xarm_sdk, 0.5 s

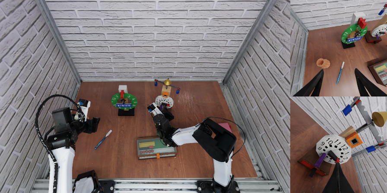R 407 -67 129, 97 -17 -18, 3 -64 77, 0. L 272 319 239, 76 -17 -63, -21 -98 2, 73. Camera -108 50 896, 62 0 -79, 0 -100 0
right.set_servo_cartesian([407.1, -66.7, 129.4, 103.4, -37.7, 71.7])
right.set_gripper_position(0)
left.set_servo_cartesian([272.4, 319.4, 239.4, 178.6, -51.0, -10.8])
left.set_gripper_position(657)

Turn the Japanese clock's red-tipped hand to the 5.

right.set_servo_cartesian([407.1, -71.2, 127.6, 122.7, -61.1, 54.0])
left.set_servo_cartesian([272.2, 319.2, 239.2, 178.6, -51.0, -10.8])
left.set_gripper_position(654)
